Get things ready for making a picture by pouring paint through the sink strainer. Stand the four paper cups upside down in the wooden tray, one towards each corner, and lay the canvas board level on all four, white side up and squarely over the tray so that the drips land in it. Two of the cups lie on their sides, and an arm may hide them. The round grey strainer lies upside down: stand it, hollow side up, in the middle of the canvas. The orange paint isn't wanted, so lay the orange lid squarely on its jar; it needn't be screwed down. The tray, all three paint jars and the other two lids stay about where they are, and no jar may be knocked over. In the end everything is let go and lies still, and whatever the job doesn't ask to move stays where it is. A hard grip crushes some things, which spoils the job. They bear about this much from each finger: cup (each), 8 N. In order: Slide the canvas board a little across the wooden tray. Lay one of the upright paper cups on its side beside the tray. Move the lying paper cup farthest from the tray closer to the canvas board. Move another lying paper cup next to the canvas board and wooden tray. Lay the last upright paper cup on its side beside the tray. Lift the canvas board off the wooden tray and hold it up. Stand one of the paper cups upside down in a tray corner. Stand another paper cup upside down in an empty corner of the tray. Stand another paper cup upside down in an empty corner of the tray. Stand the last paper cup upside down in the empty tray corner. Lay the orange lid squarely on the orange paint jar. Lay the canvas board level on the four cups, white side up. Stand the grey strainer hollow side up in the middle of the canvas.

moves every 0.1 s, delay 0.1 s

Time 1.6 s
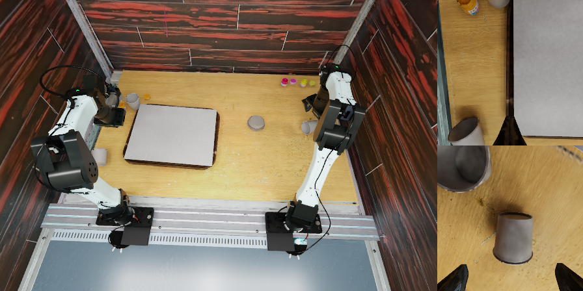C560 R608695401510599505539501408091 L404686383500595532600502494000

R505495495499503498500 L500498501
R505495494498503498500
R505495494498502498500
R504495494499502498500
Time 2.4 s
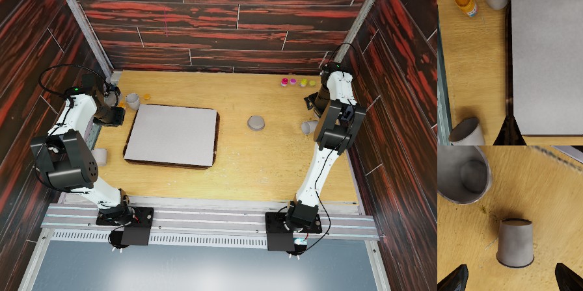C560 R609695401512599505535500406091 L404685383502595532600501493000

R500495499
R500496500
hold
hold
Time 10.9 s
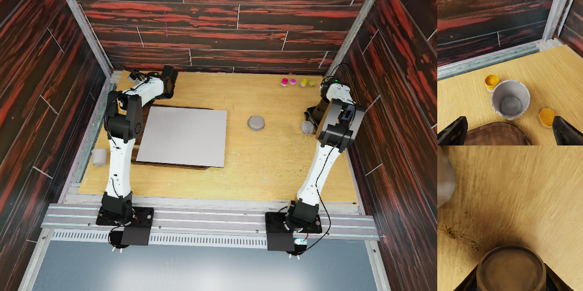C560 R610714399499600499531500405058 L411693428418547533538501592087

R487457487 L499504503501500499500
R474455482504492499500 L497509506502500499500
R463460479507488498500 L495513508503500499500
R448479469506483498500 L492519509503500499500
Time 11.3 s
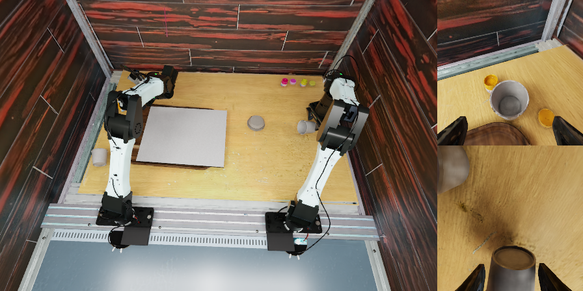C560 R607701396500600502534502406055 L411693429419547534539500592087

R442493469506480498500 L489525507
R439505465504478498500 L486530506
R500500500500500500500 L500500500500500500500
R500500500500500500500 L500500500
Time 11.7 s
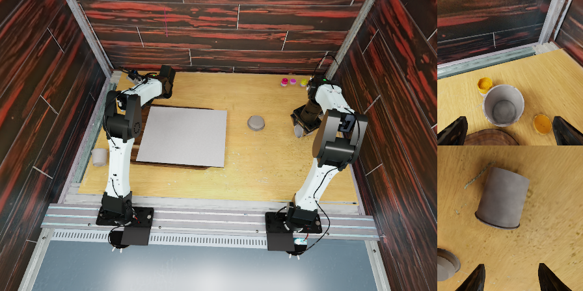C560 R589696385500600506549505413055 L409694431419546536539496592087

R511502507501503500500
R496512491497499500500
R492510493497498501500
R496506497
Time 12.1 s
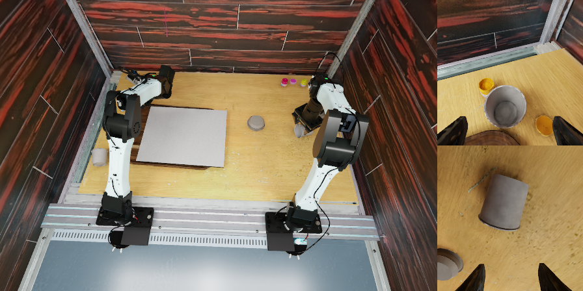C560 R590694386501600507549506413055 L408694431419547535538497592087

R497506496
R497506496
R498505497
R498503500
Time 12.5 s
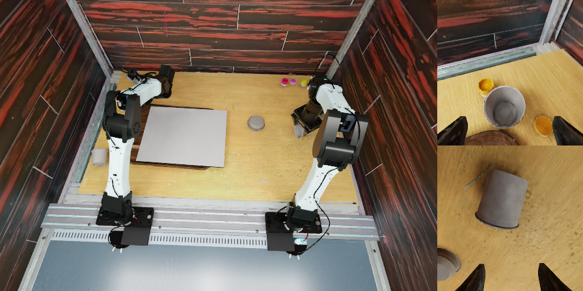C560 R589695385500600505549504413055 L408694431419547535538497592087

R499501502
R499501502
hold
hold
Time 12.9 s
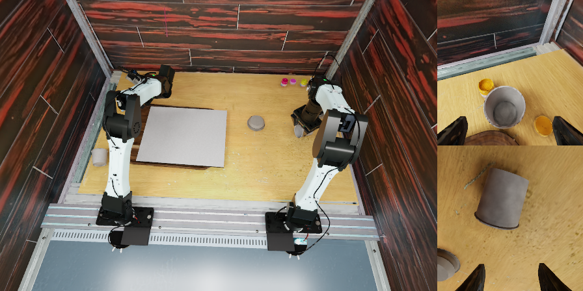C560 R589695385501600506550505413055 L408694431419547535538497592087

hold
hold
R505504501496505501534 L500505497499500500500
R512508503492510503534 L500507495497499500500
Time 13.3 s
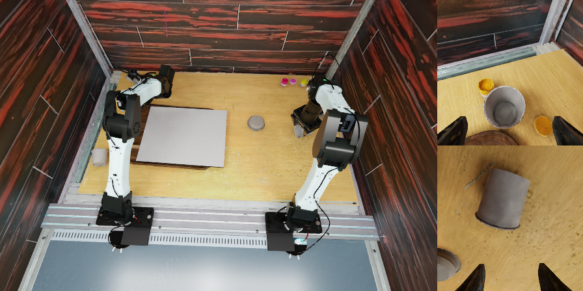C560 R589695385500600506550505413063 L408694431419547535538497592087

R519517501482518506518 L500510493496499501500
R525527496472525508500 L500512492495499501500
R531514509484525505500 L498516498498499500500
R531493522499522501500 L496520503500500500500
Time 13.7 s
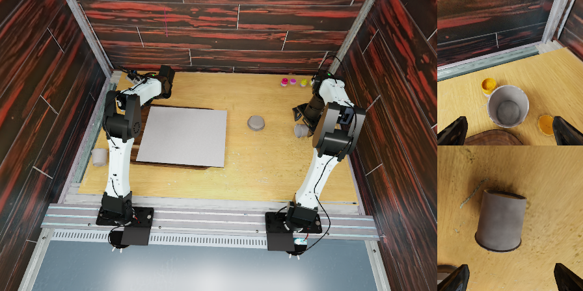C560 R595700389496600495537497407089 L408694430419547534538499592087

R519482518505514499500 L493524506501500499500
R510486511504509499500 L492529507501500499500
R504499499498505501500 L489533504
R503502495497504501500 L486534502
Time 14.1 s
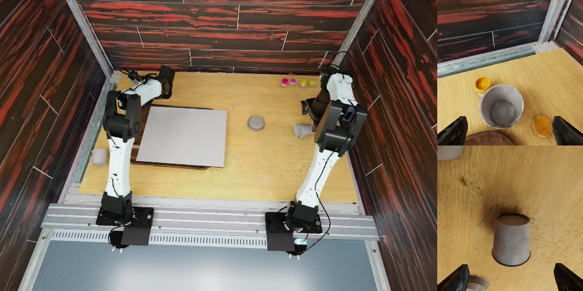C560 R601696395496600500525501403089 L408696432419547536538495592087

R503502495497503501500 L485532501
R503502496497503501500 L486529501
R503502497497503501500 L488526501
R503502498 L488526500
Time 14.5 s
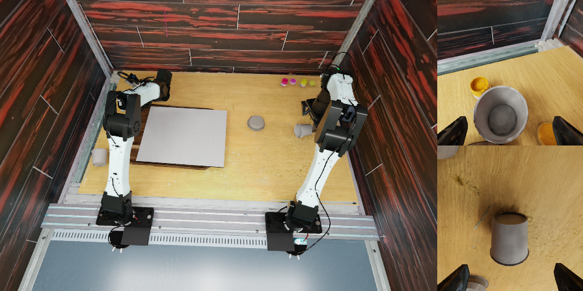C560 R601696394495600498523500403089 L405701433419547536538495592087

R502504500 L488526499497500501500
R500505499 L488527499496500501500
R500504500 L488527500497500500500
L488526501
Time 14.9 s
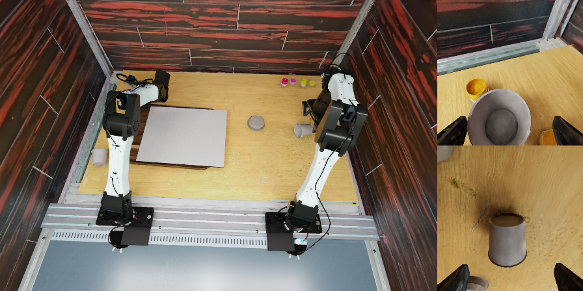C560 R602697393495600497521498402089 L403704434419546536538495592087

L489523498496500500500
L489522494494500501500
L492520493494500501500
L493519493495500500500
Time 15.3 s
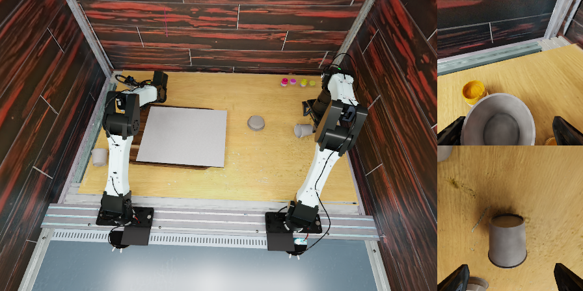C560 R602697394495600497521498402089 L401706435419547535538496592087

L494518494496500500500
L494519494496500500500
L495518494496500500500
L495517495496500500500
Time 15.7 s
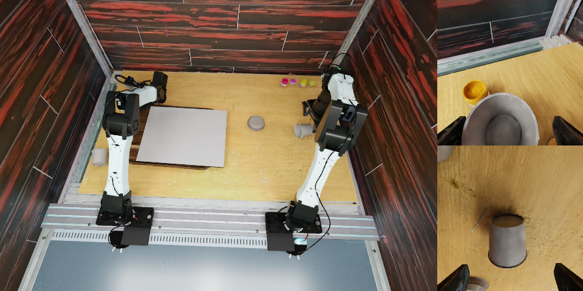C560 R602697394495600497521498402089 L400707435419547535538497592087

L496515496497500500500
L497510497
L499504499
hold
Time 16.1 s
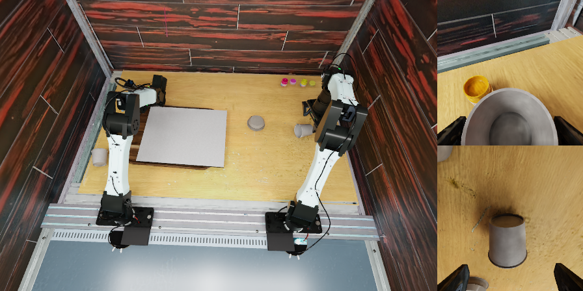C560 R602697394495600497521498402089 L399711433419548533538501592087

L501498501
hold
hold
L500499500500500500470
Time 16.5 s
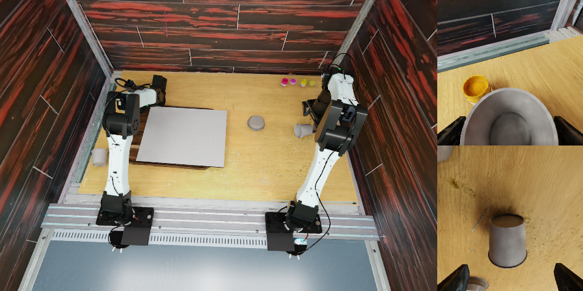C560 R602697394495600497521498402089 L399711433419548534538500592087

L500499500500500500470
L500499500500500500483
hold
hold
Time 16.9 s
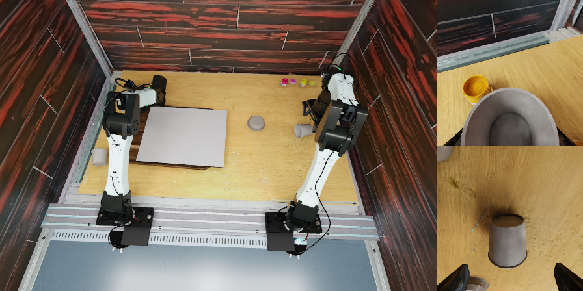C560 R602697394495600497521498402089 L399711433419548534538500592060

hold
L501496492495497496507
L501494484490495491500
R498502498498501505500 L503479468488488479500
R496505496496501510500 L504468454488481469500
R496515496494502518500 L506456441496475459500
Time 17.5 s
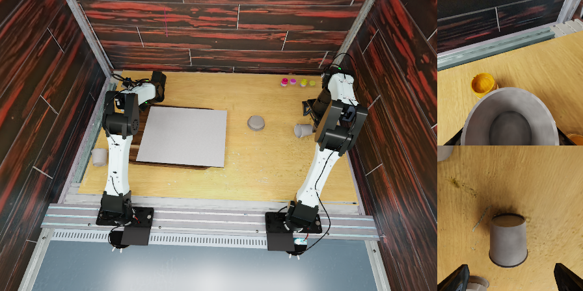C560 R602697394493600497521498402089 L400708431423558526534503594060

R495524495493503524500 L511445431503471454500
R495532498495502523500 L515441427511469451500
R494535500497500520500 L518444428516469450500
R495532506502498512500 L518463429514471449500
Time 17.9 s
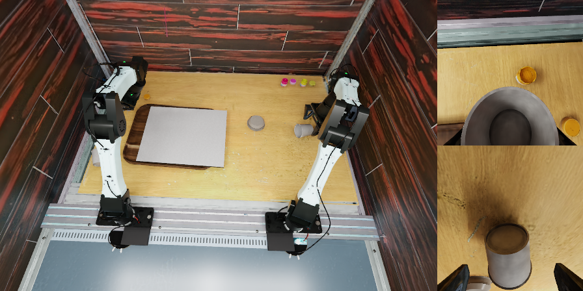C560 R603706394474596493516497401089 L399693414450586513508490599060

R498528513507497506500 L518476434512472449500
R499519507505497502500 L511495449510474449500
R499513497501498502500 L506508461509476449500
R498509493 L496527477508479454500
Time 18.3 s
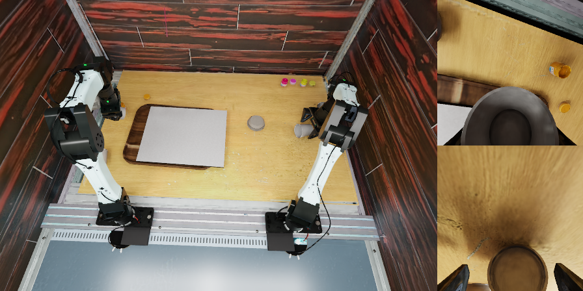C560 R603713396468595496517501401089 L397686394491599513471485595060

R498507493 L490539489508482460500
R498505494 L490541504510487470500
R497505495 L490543513510491478500
R497505495 L497532505505495486500
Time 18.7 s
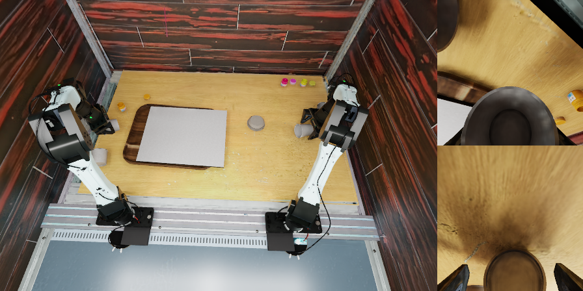C560 R603714395468595495517501401089 L390700387523596517447497585060

R497505495 L500519493499497492500
R498503496 L503506491498499496500
R499501498 L504501493499499497500
L505500495499500497500
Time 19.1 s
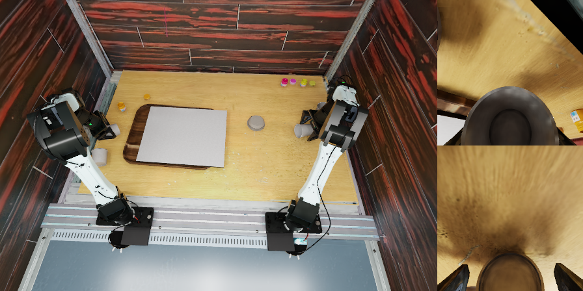C560 R603715394467594494518500402089 L388707387529594519444501583060

L505500495
L504498497
L504498497
L504498497
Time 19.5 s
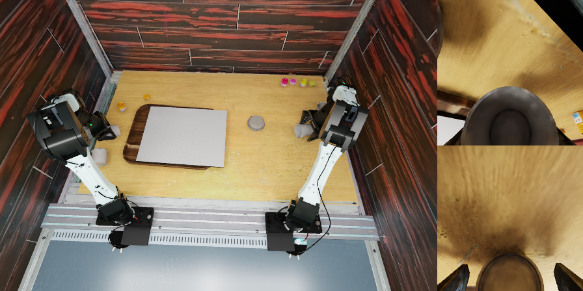C560 R603715394467594494518500402089 L388707387529594519444501583060

L504499497
L503499497
L502499497
L501498498
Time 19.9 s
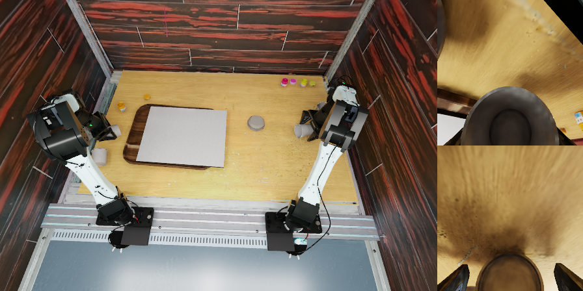C560 R603715394467594494518500402089 L389707386531593518444502583060

hold
hold
hold
hold
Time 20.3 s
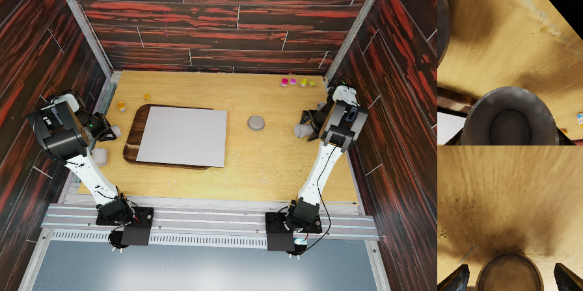C560 R603715394467594494518500402089 L389707386531593518444503583060

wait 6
L499501501
L498504502
L496511505502500502500
L494517508504500503500
R500500500500500500464 L496518504502500502500
R500500500500500500464 L498516500500500500500
R500500500500500500481 L498512500
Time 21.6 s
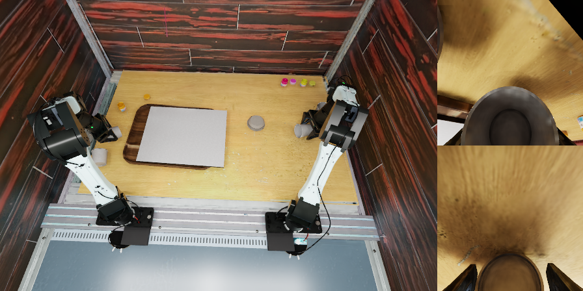C560 R603715394467594494518500402064 L389709386531593519444501583060

L499511500
L499510501499500500528
L499510501499500500528
L499509501499500500517
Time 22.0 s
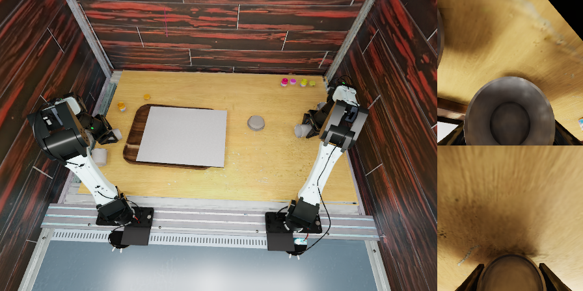C560 R603715394467594494518500402056 L389710385531593519444501583079

L499509501
L499509501
L500508500
R499491498499501500500 L500502499
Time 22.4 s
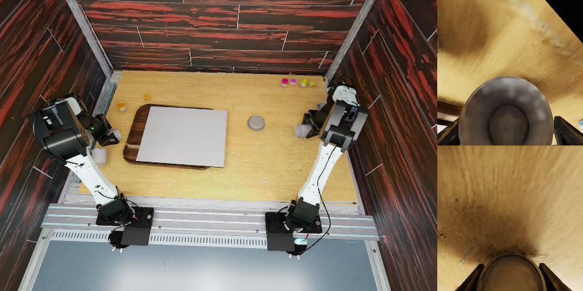C560 R603715394467594494518500402056 L389711386531593519444501583087

R498483496498502500500 L500496499
R493467493500504499500 L501486496498500499500
R488451492503506498500 L503477493497500498500
R475447488508505496500 L502468492497500498500
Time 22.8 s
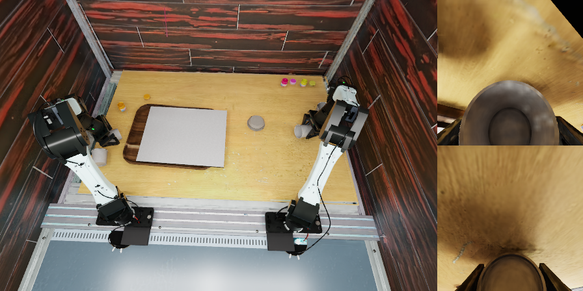C560 R602713392466594493517498401056 L389712385532593517444504583087

R463452484510502496500 L501461494
R448470477510499497500 L500456494499500500500
R440485477510496498500 L500453494
R437496472508494499500 L501452495
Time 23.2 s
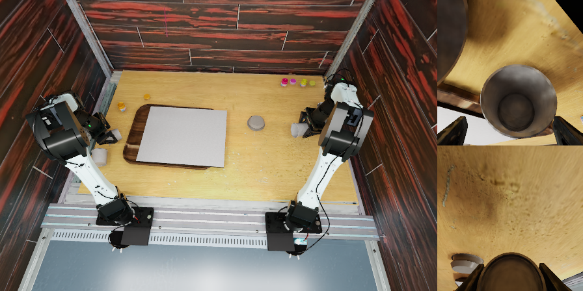C560 R590700383469595498517503401056 L389705384533593515444507583087

R437498470507493499500 L501453493499500500500
R436499467506491500500 L501459495
R435499464505490501500 L499463497501499501500
R434499461503487501500 L500468492504507505500
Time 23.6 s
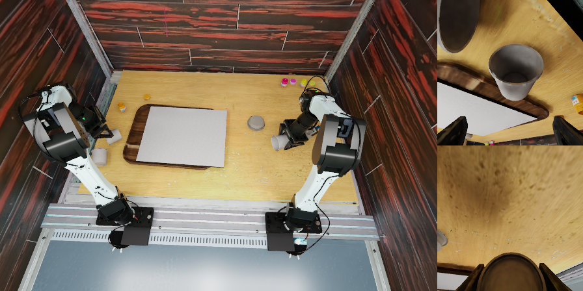C560 R567700369470595495529504404056 L389695384533593514444507583087

R434500459502485501500 L501469487508514509500
R434501458501482501500 L504464471513532517500
R434502457500481501500 L508462455515547523500
R440506462500482502500 L507466442514559528500
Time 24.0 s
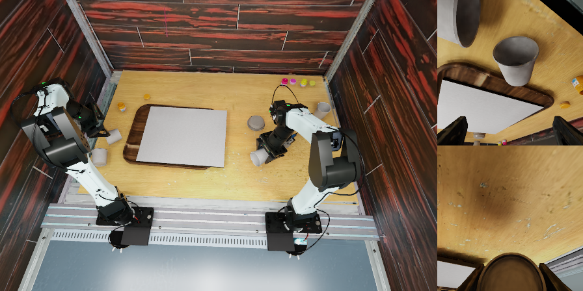C560 R548701355471595488547503412056 L390689382531594517454499589087

R445510467500483502500 L503471437513566530500
R456516480502488503500 L494486442508567531500
R462519492504491503500 L486497448505567532500
R478520492501495501500 L477512468502569531500
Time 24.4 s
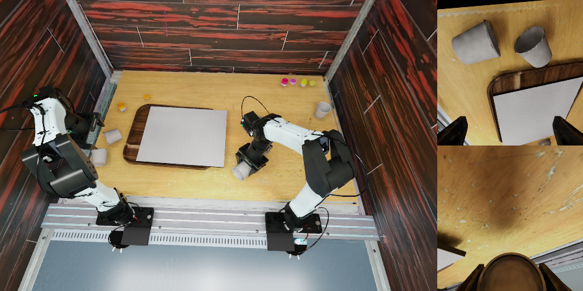C560 R528705342474595480567502426056 L391681361515597519520478596087

R490518487497497498500 L469521483500572531500
R497511489497499498500 L462526507501568530500
R498506494 L457526523502563529500
R497503499 L471521518500550519500
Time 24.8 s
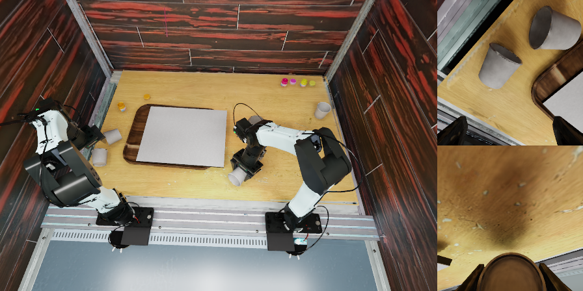C560 R526709339476594477570501429056 L386688354504599514572487568087

R496502500 L487515506497539511500
R496502500 L496505500498525506500
R497502500 L498500499499515504500
R497501501 L497498501500508503500
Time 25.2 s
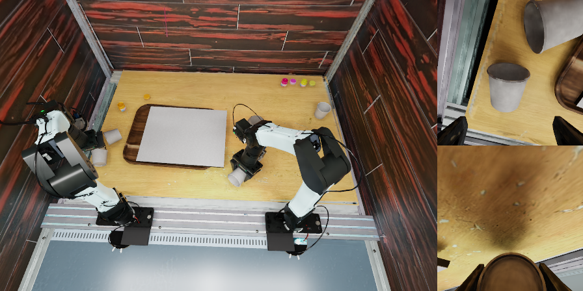C560 R525710339477594477570500429056 L381695356499599511595498531087

R498500501 L498497502500504503500
L498497502500502503500
L498497502
L498497502
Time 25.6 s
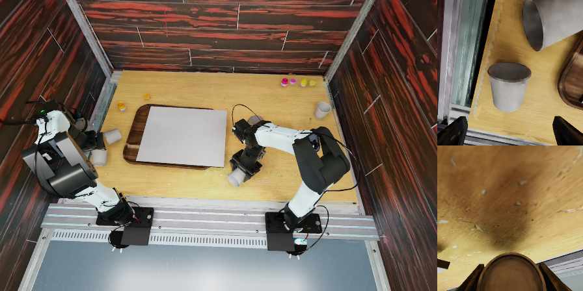C560 R525710339477594477570500428056 L380695356498599510596499527087

L498497502
L499497503
L499497503
L499497503
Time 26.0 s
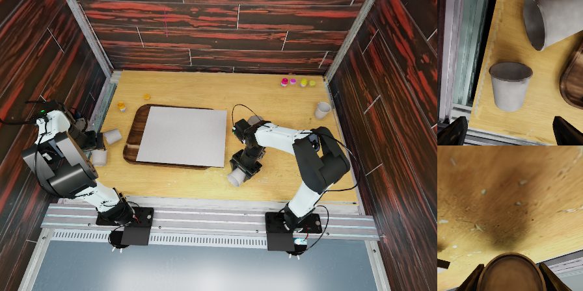C560 R525710339477594477570500428056 L380695356497599510596500527087

L499497502
L499497502
R499502501 L499497502
R499504502 L499497502
R496511505502500501500 L499497501
R494516508504500503500 L499497501
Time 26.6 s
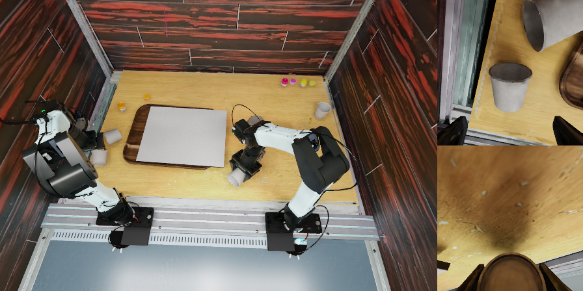C560 R525711339477594477570500428056 L380695356497599510596500527087

R498516503502500501500 L499497501
R504514495499500499500 L499498501
R505509493
R505506494
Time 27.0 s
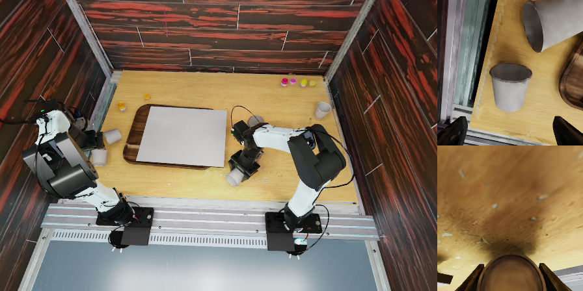C560 R524714340475594478570502428056 L380694356496599511596501527087

R504504495498500499533
R504504495499500499533
R504504495499500499518
R504504495
